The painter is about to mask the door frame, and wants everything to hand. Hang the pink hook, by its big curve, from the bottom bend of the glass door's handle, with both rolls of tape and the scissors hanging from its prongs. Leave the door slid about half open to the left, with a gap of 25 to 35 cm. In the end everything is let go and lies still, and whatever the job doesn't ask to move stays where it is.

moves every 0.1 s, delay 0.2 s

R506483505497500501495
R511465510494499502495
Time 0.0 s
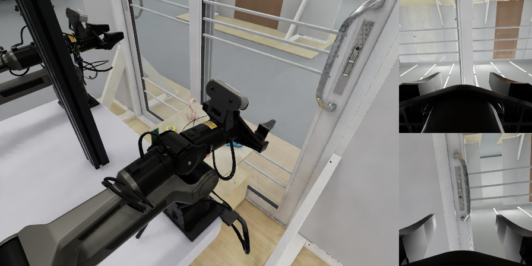C541 R534583360574511567434490575086 L427576469570499572429496570086

R520455518492499502492
R526453524491499501494
R525466523492499500492
R521476519494499499494
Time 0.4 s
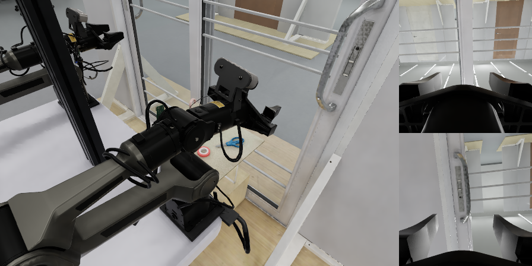C541 R539573364573520565435493575076 L427576469570499572429496570086

R516484514496499498500
R512487511497499498500
R510488509498499498500
R509488508
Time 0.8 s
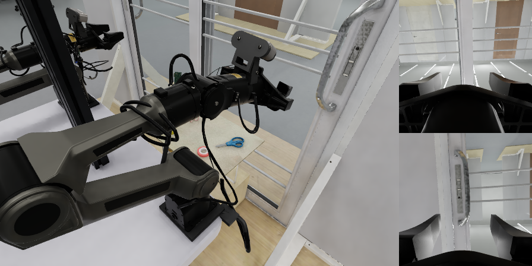C541 R544568369572525565434496575070 L427576469570499572429496570086

R509488508499499498500
R509488507
R509488507499500499500
R507489505
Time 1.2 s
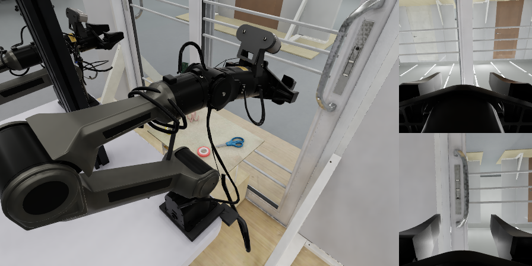C541 R546567371571527565433498574070 L427576469570499572429496570086

R505490503
R503493501
R503495501
R503495501
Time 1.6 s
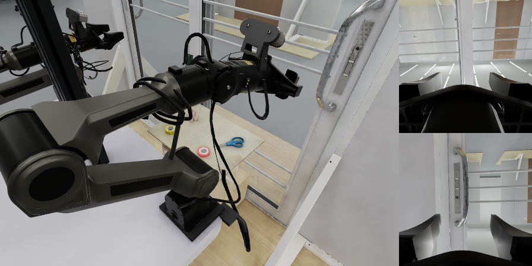C541 R547565373571527565433499574070 L427576469570499572429496570086

R503495500
R502495500
R501497500
hold
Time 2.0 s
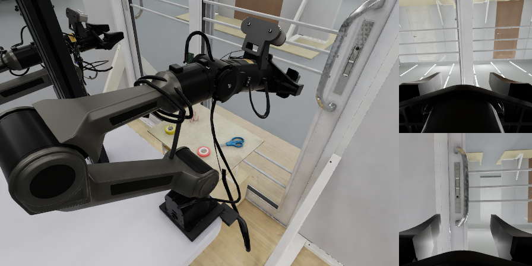C541 R548564373572527564433499574070 L427576469570499572429496570086

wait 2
R511497510
R522494520
R530491528
R522491521
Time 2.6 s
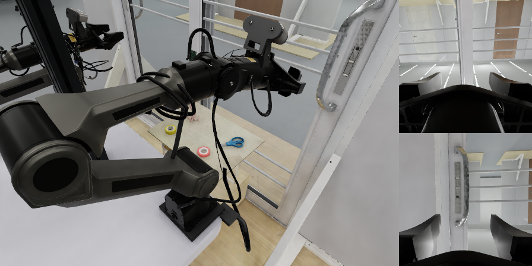C541 R551564376571528564433499574070 L427576469570499572429496570086

R523493521
R525498523
R530496528
R521495520
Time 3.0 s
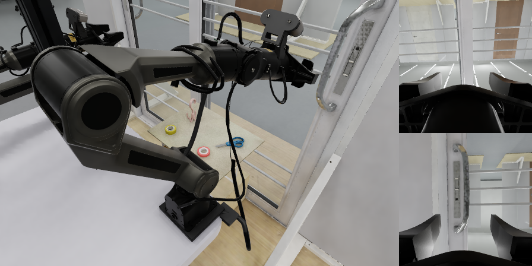C541 R559565383571530564433499575070 L427576469570499572429496570086

R521497520502500497494
R523500521502500497494
R528502526502500498500
R520498518502500498500
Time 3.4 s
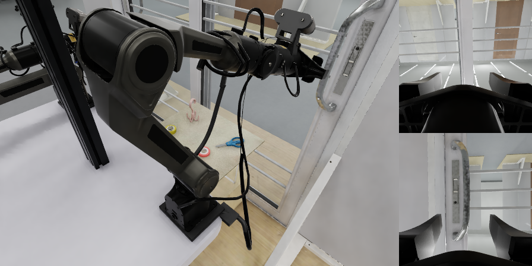C541 R569568392571532563433500575065 L427576469570499572429496570086

R519499518503500497500
R520502519503500497500
R524504523503500496500
R517498516503500496500
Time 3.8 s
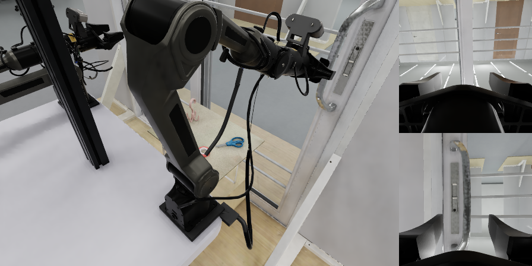C541 R577573399571533563434499575065 L427576469570499572429496570086

R517498516503500496500
R518500518504499496500
R522504522504499496500
R515497515504500496500
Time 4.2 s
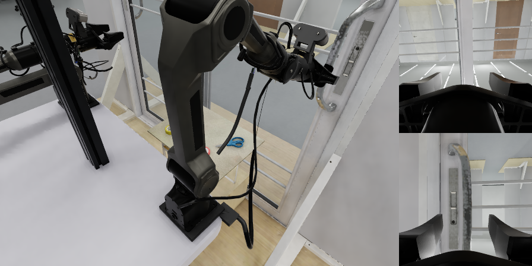C541 R584581406571534562434500575065 L427576469570499572429496570086

R515495516504500496494
R517494517504500495494
R513489515504499495500
R513486514504499495495
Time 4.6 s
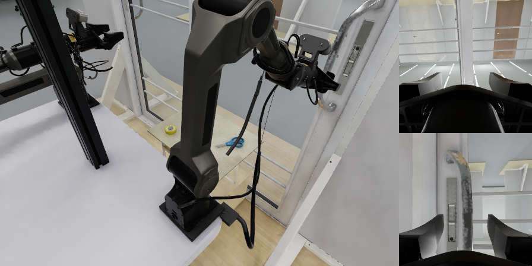C541 R591589412571535562434499575059 L427576469570499572429496570086

R513482514504499495500
R513480514505499495500
R508477509505499495500
R506474507505499495495
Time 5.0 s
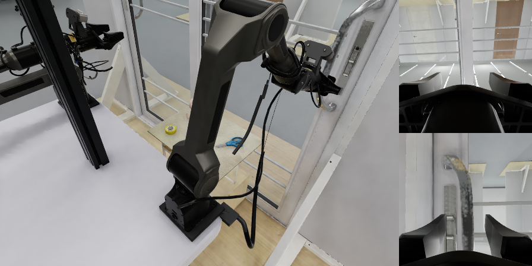C541 R596594417570536562434500575055 L427576469570499572429496570086

R506472507505500494495
R506470507505500494500
R505470506505499494500
R504470506505499495500
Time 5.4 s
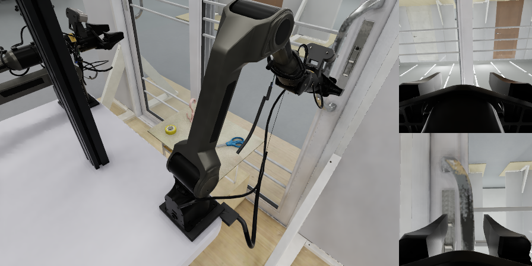C541 R599597420570535562434500575050 L427576469570499572429496570086

R503469506504499495500
R503469505504499495500
R502469504504499495500
R500469502504500495500
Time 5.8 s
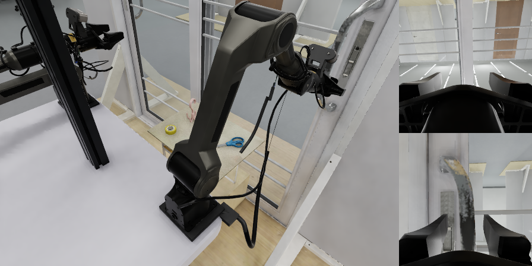C541 R602597422570535562434500575050 L427576469570499572429496570086

R498469500504500496500
R497468499504499496500
R497467500504499495500
R497466500504499495500
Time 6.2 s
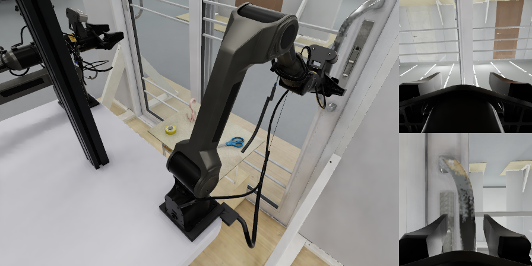C541 R603598422571535562434499575050 L427576469570499572429496570086

R497466500504499495500
R497469499504499496500
R497475500503500497500
R498486500
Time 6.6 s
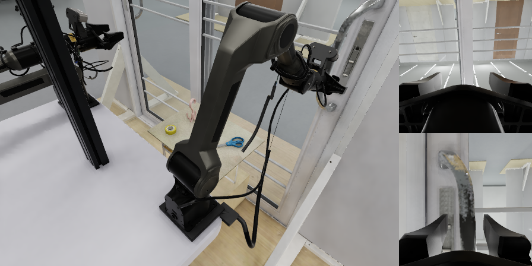C541 R602593423571532563434500575050 L427576469570499572429496570086

R499495499
hold
hold
hold
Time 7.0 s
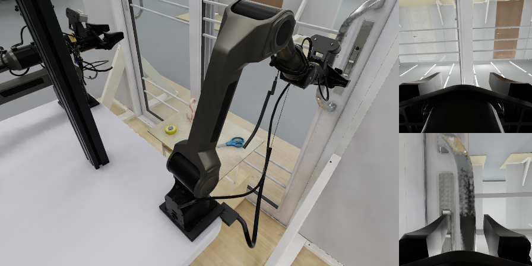C541 R602590422571530563434499575050 L427576469570499572429496570086

hold
R500501500500500500460
R500500500500500500460
R500500500500500500465
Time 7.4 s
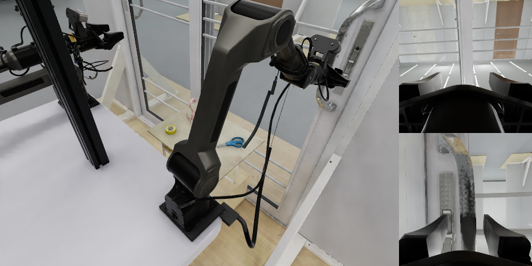C541 R602590422572530563434499575036 L427576469570499572429496570086

R501500499500500500479
R501500499502501501480
R501500499502501501480
hold
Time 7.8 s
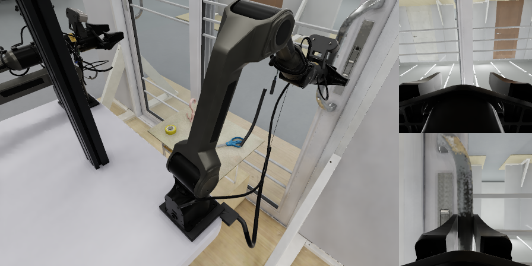C541 R602590423571530564433501574022 L427576469570499572429496570086

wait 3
R495497504502499500490
R490495509502498500490
R484495515502496500490
R480495519502495500490
R472495526502492500490
R465495533502490500490
R457495541502488500490
R448495549502486500490
R438495558502483500490
R440495557502484500490
R443495554502484500490
R446495551502485500490
R438495558502482500490
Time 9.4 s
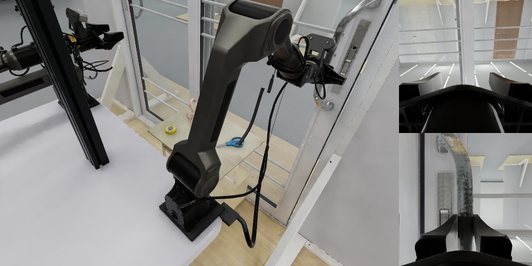C541 R600590425570530564432501574022 L427576469570499572429496570086

R442494554502483500490
R448494548502485500490
R443494554502484500490
R438494559502483499490
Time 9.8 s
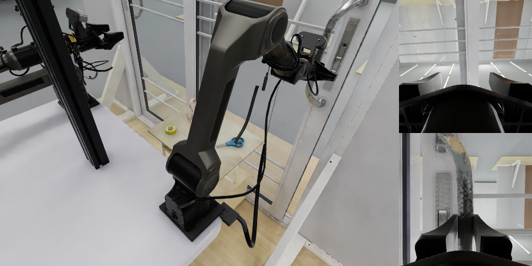C541 R593590431566530569428501569022 L427576469570499572429496570086

R445494552502484499490
R449494547502486499490
R445493551503485499490
R441493555503484499490
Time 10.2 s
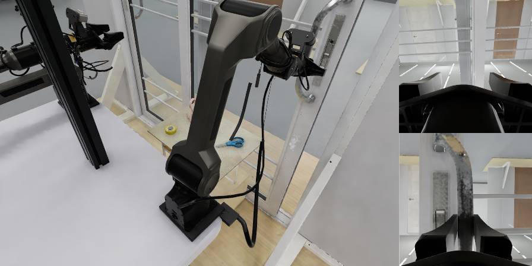C541 R586590438561531573423501564022 L427576469570499572429496570086

R443493553503484499490
R440492556503484499490
R448492548503486499490
R445492550503485499490
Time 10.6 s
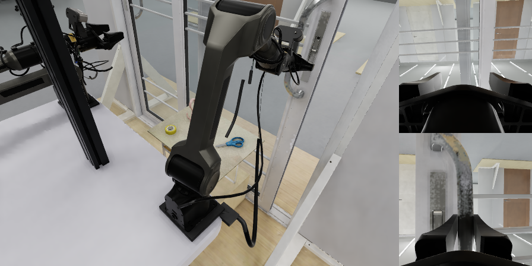C541 R579590445556531577419501558022 L427576469570499572429496570086

R446492550503486498490
R444491552504485498490
R441491554504485498490
R442491552504486498490
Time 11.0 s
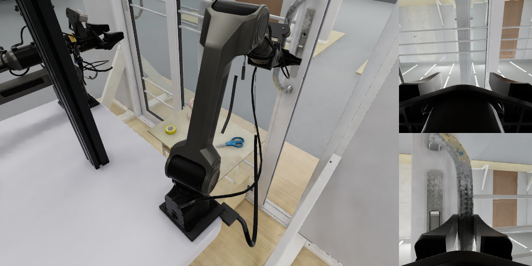C541 R570590454548532581414502551022 L427576469570499572429496570086

R444490551504486498490
R447490547505487498490
R452490542505488498490
R458490536505490498490
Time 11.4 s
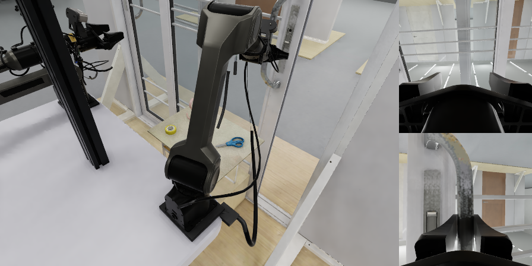C541 R560590464541533585410502543022 L427576469570499572429496570086

R466490528504492499490
R473490522504494499490
R479491516503495499490
R484491512502497499490
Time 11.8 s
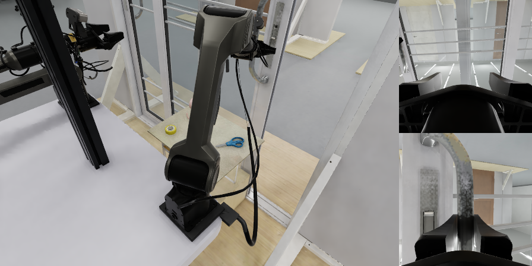C541 R551590473534530589406502535022 L427576469570499572429496570086

R486492509502497500490
R487492508502497500490
R487491508
R489491507
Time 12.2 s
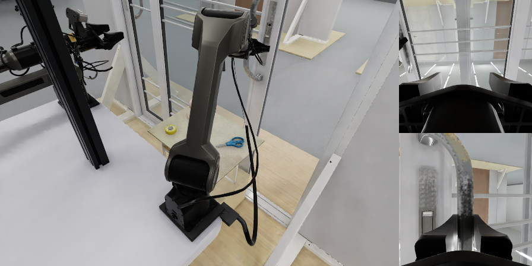C541 R548590476532530590406502533022 L427576469570499572429496570086

R490491506
R489491506
R490491506501498500529
R489491506501498500529
R490491506501498499523
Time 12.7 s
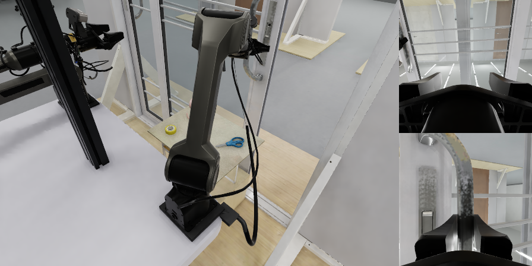C541 R548590476532530590406501533027 L427576469570499572429496570086

R494496503499498496500
R498500500498498496500
R500500499499499496500
hold
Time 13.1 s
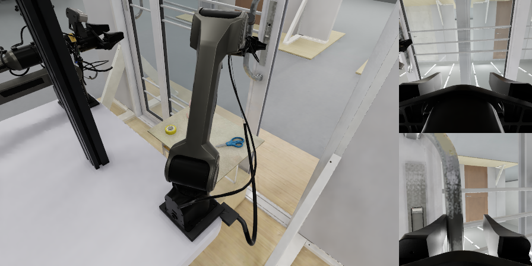C541 R545588478530528591405498532050 L427576469570499572429496570086

hold
hold
hold
hold
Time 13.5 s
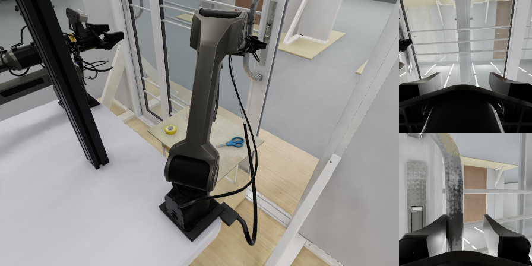C541 R545588478530528591405501531050 L427576469570499572429496570086

R496501486
R491502471
R491501470500500501500
R489505470499500501500
R486511469497500502500
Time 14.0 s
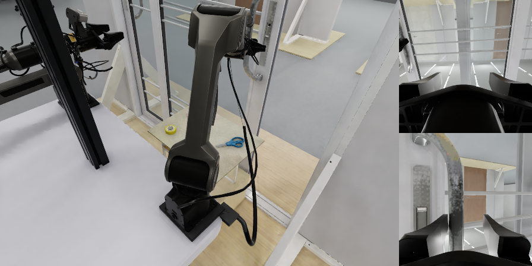C541 R543589472530529591405501531050 L427576469570499572429496570086

R484517468496500503500
R482523468495501504500
R482526469494501504500
R482530469492501504500
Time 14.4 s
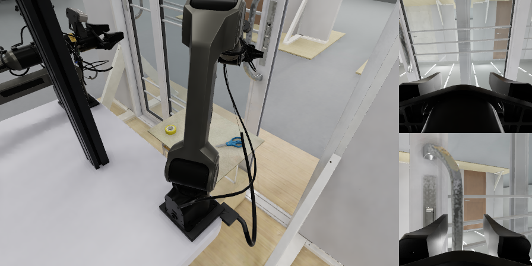C541 R538591460530533590405500531050 L427576469570499572429496570086

R486525477493501504500
R486526476493501503500
R486529473492502504500
R484533468491502504500
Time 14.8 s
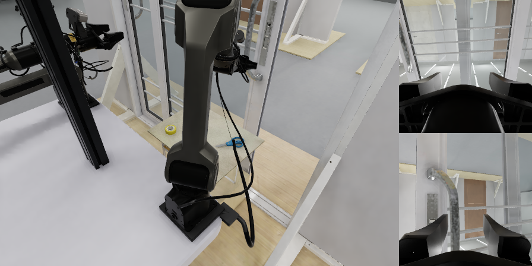C541 R532597451529539587405499532050 L427576469570499572429496570086

R488530474492501503500
R484532480492502503500
R479537484492503503500
R475541485491504504500
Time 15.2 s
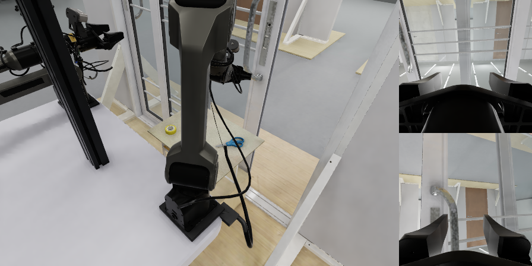C541 R527603442529546584406498534050 L427576469570499572429496570086

R475541498492504503493
R475542510492505502493
R474541520493505501500
R474538525495505501500
